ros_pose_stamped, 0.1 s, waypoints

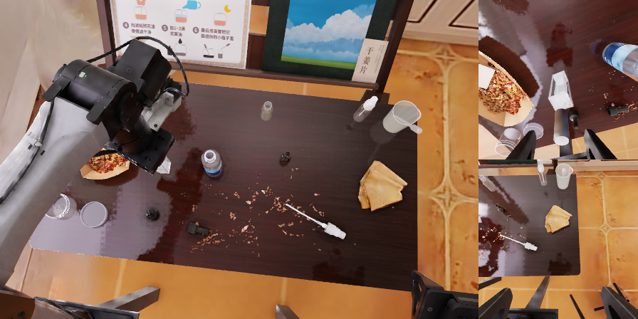R 178 -335 258, 56 2 -83, 1 -100 -1, 92. L 327 132 132, -1 1 -100, -36 -93 0, 50. Camera 179 -53 760, 24 3 -97, 14 -99 0
right_pose: {position: {x: 0.1783, y: -0.3351, z: 0.2583}, orientation: {x: -0.955, y: -0.002, z: -0.295, w: 0.007}}
right_gripper: {position: 0.0920}
left_pose: {position: {x: 0.3273, y: 0.1319, z: 0.1319}, orientation: {x: -0.983, y: 0.182, z: 0.007, w: 0.003}}
left_gripper: {position: 0.0498}

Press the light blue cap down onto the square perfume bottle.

right_pose: {position: {x: 0.1791, y: -0.3358, z: 0.2579}, orientation: {x: -0.955, y: -0.002, z: -0.296, w: 0.007}}
left_pose: {position: {x: 0.3245, y: 0.1301, z: 0.1212}, orientation: {x: -0.982, y: 0.187, z: 0.005, w: 0.001}}
left_gripper: {position: 0.0500}
